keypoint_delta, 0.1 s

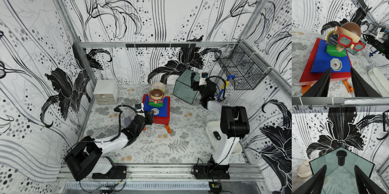R 377 663 714, -13 5 99, 99 0 13, 69. L 17 715 455, 44 25 86, 82 -50 -28, 44. Camera 901, -1 77 63, 100 1 0

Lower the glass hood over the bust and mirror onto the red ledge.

R500500500497500500506500500 L439518510538516460533492495
